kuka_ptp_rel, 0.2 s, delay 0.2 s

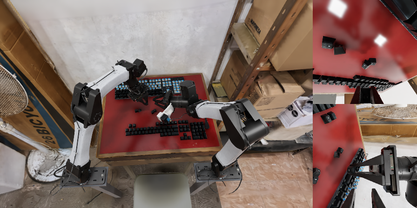R joints 25 92 41 23 -42 -108, 321 -36 131, 31 88 -35, 15 32 94, 26. L joints -32 129 113 -71 22 -70, 350 23 84, -15 -34 -93, 62 -76 18, 16. Camera -164 -28 853, 54 -1 -84, -4 -100 -1

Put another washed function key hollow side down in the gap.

R: PTP_REL {A1 0.07, A2 -0.05, A3 -0.24, A4 0.41, A5 0.13, A6 0.00}
R: GRIP(26.0)
L: PTP_REL {A1 0.39, A2 -0.37, A3 -0.65, A4 0.31, A5 1.48, A6 -4.67}
L: GRIP(12.4)
